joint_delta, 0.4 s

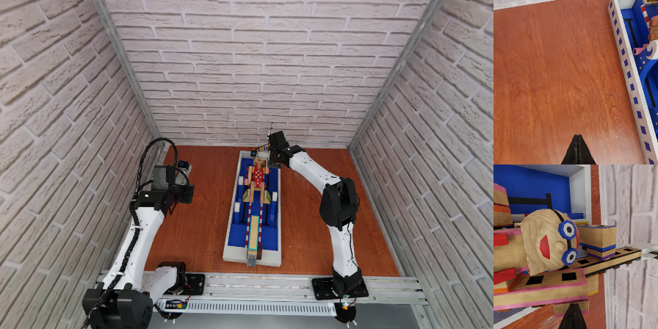R joints 23 126 112 -37 10 -62, 528 -63 152, 63 15 -76, 78 -12 62, 0. L joints 0 60 57 -46 7 8, 295 284 215, 63 -12 -76, -19 -98 0, 0. Camera -118 50 890, 63 1 -78, 2 -100 1

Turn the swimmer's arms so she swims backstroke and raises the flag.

R478555527521469480500 L502507499507500497500
